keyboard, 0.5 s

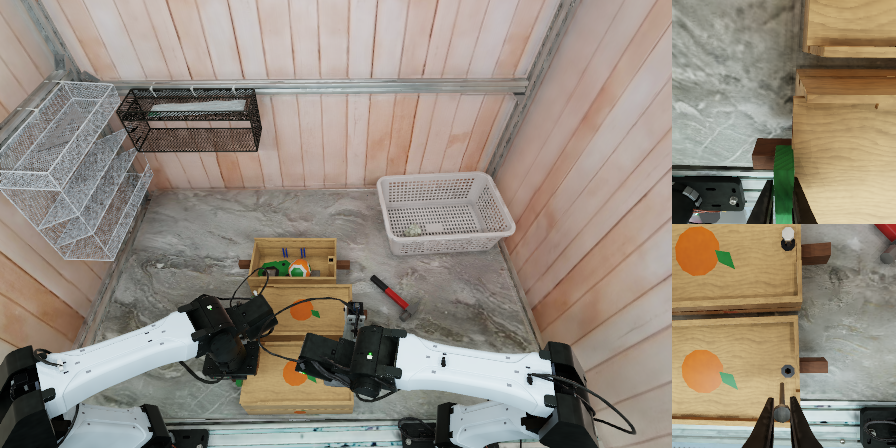R 24 730 238, -9 92 37, 99 11 -1, 12. L -203 789 242, -1 100 1, 100 1 1, 11. Camera 882, 0 77 63, 100 0 0

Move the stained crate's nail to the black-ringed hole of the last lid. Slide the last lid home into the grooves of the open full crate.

R> a2 f6 w1 l1 x7 L> x6
